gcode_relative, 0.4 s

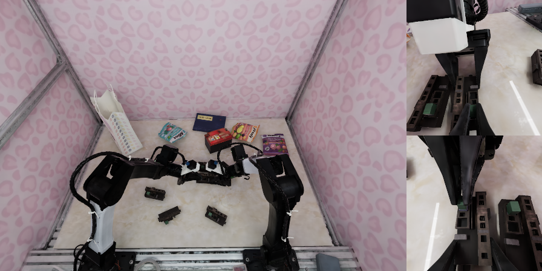R 338 -98 17, 5 79 -61, 100 -7 -1, 41. L 329 -37 47, -8 -90 -43, -99 12 -8, 10. Camera -121 -61 880, 65 0 -76, -1 -100 -1

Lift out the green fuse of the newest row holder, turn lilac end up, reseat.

T1 G91 G1 X-0.3 Y0.0 Z0.0 A-0.2 B0.3 C0.0 S0.0
T2 G91 G1 X6.8 Y-4.6 Z-11.3 A2.8 B1.4 C0.9 S0.0
